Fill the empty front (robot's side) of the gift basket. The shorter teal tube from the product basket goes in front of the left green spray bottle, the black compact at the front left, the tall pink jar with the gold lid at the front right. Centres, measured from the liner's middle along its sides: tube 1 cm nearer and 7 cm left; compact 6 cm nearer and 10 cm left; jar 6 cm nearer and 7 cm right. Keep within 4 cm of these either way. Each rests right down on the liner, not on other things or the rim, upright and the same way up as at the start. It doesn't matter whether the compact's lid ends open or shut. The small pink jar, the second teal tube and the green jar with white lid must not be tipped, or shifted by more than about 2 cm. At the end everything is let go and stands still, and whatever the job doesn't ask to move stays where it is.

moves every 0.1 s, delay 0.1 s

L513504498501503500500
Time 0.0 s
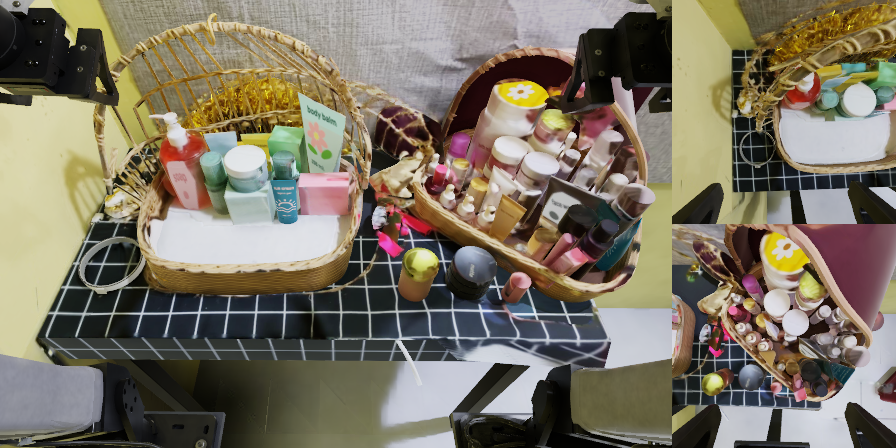C551 R573564339497589546600503502092 L428563340502587549600499498092

L526508496501506500500
L535511493502508500500
L537505492505507500500
L533501493507505500500
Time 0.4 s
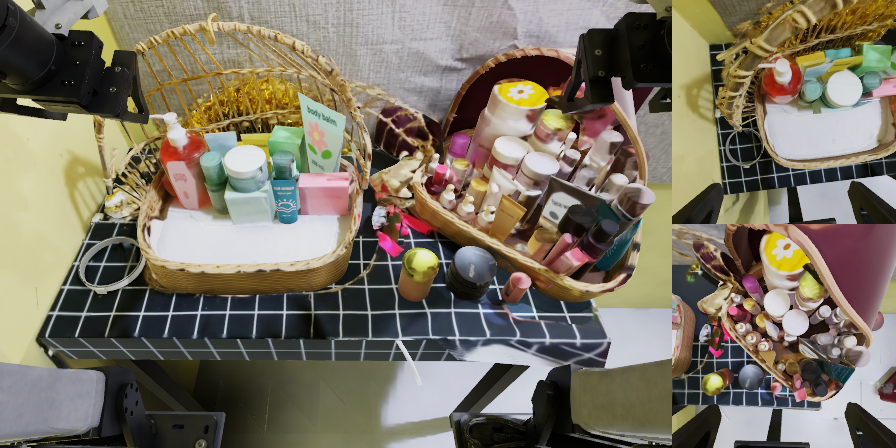C551 R573564339497589546600503502092 L438569338508589545599498487092

L531501495508504499500
L529503497507503499500
L529503497506503499500
L529502498507503499500
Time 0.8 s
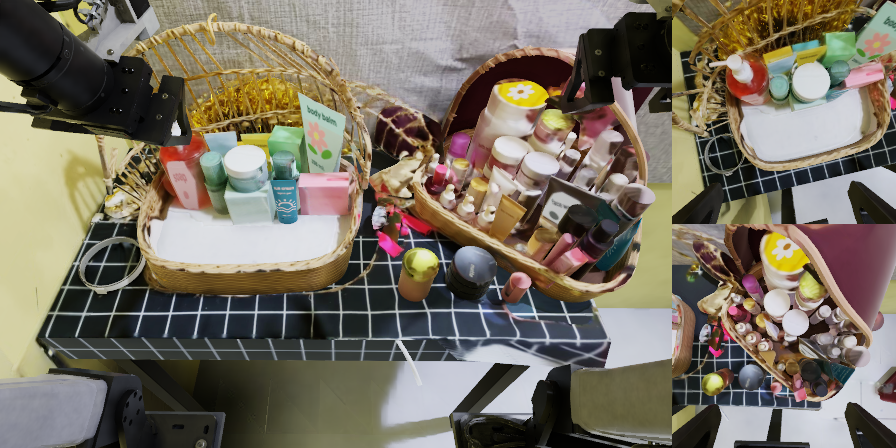C551 R573564339497589546600503502092 L450572336513588546597498478092

L529502498507503499500
L529503498507503499500
L529502498507503498500
L530503498507503498500
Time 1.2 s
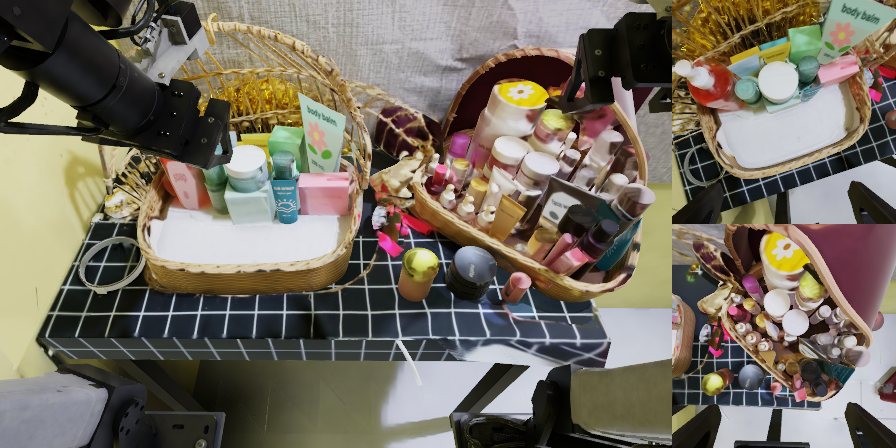C551 R573564339497589546600503502092 L461576333517587546595498469092

L530503497507503498500
L531504497508504498500
L532505497508504497500
L534506496508505497500
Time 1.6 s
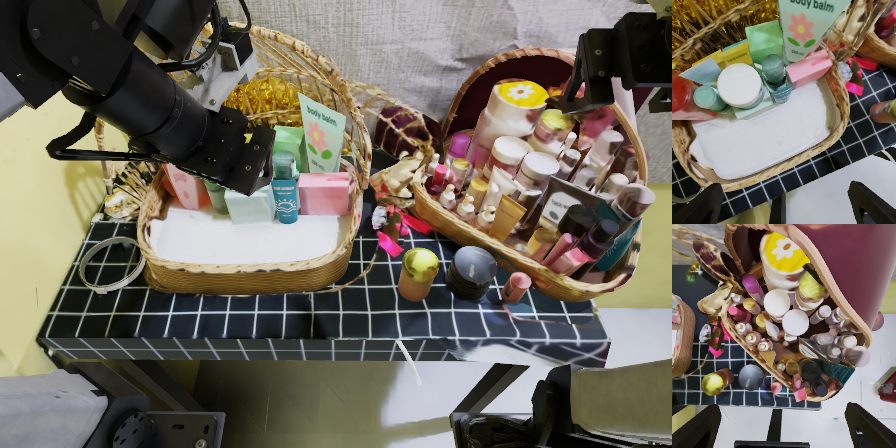C551 R573564339497589546600503502092 L472581330521587545591499459092

L536506496507505496500
L524500500507502496500
L524502501506502496494
L529507499505504497494
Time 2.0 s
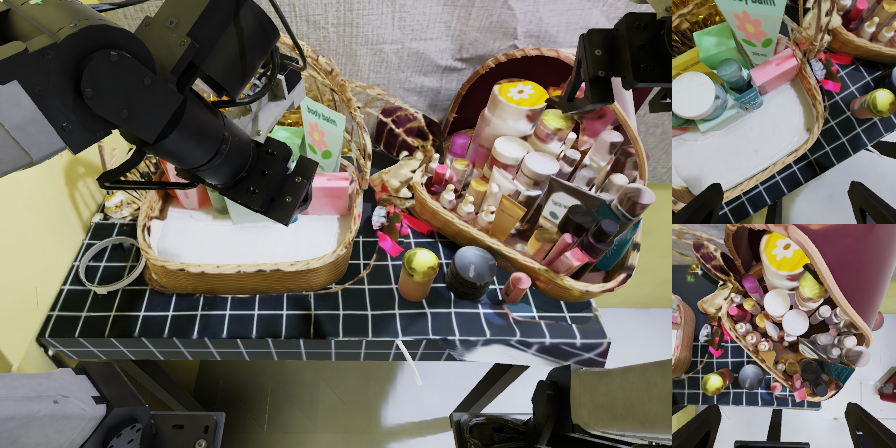C551 R573564339497589546600503502092 L481584328526585546588499452090

L529509498504505498500
L532513496503506498500
L533514497503506498500
L534515495503507498500
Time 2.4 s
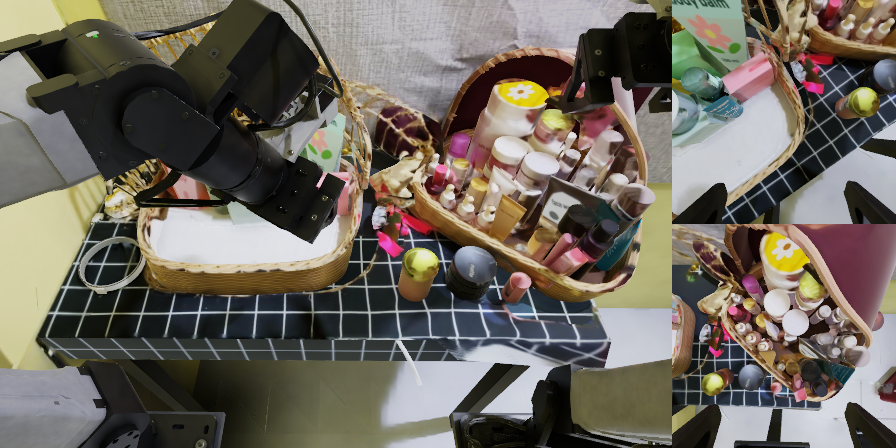C551 R573564339497589546600503502092 L491589324531584544583499444087

L537516494503508498491
L537517494503508498491
L539517494503509498495
L539518493503509497495
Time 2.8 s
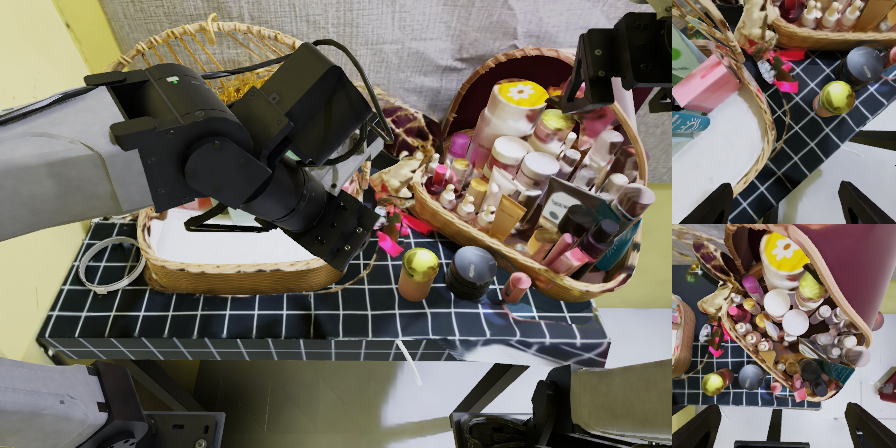C551 R573564339497589546600503502092 L502596320535585539575499434078

L540518494503510497495
L538517494503510497500
L530511497503507497500
L524511501503505497500
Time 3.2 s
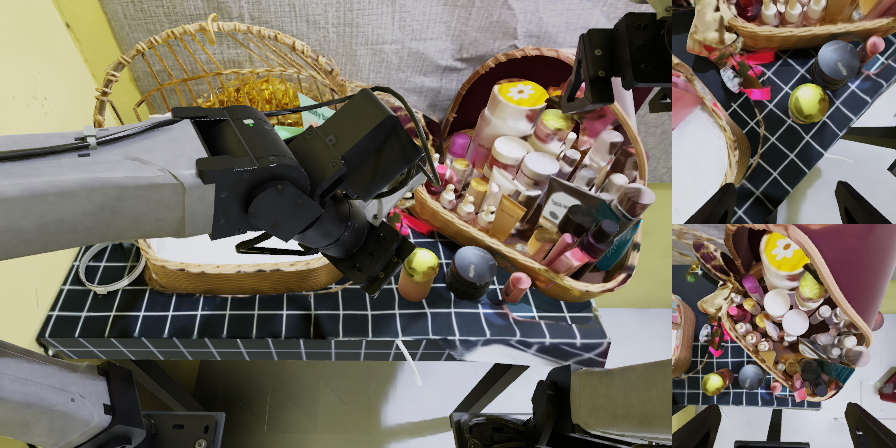C551 R573564339497589546600503502092 L512602317539585536569499427074

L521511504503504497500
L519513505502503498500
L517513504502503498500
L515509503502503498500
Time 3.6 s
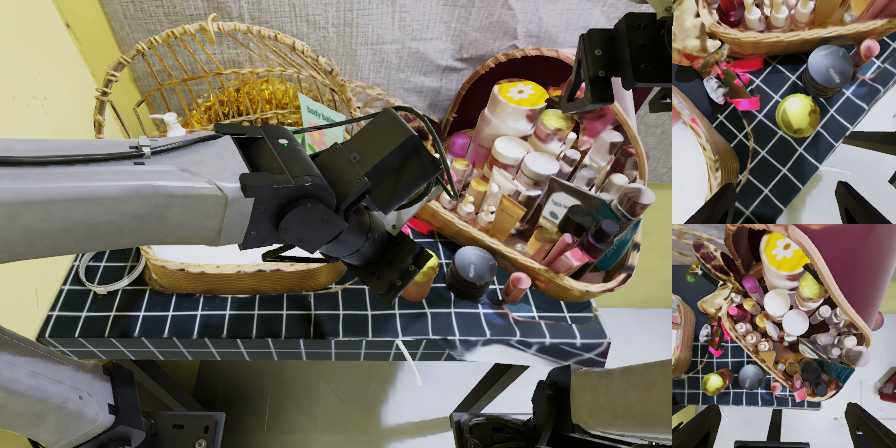C551 R573564339497589546600503502092 L517607319540584536568499426074

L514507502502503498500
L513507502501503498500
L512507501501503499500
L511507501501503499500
